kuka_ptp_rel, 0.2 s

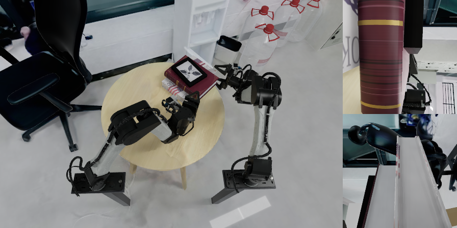R joints -8 152 81 71 -65 90, 550 -234 34, 54 84 -1, 0 -1 -100, 94. L joints -59 128 58 63 -31 -94, 351 -106 88, 88 -46 -12, 11 -5 99, 74. Camera -181 39 899, 49 -3 -87, -3 -100 2

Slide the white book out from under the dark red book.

R: PTP_REL {A1 0.81, A2 0.31, A3 1.05, A4 -0.46, A5 -0.08, A6 -0.11}
R: GRIP(81.2)
L: PTP_REL {A1 1.07, A2 3.41, A3 4.87, A4 0.14, A5 0.92, A6 1.01}
L: GRIP(69.0)
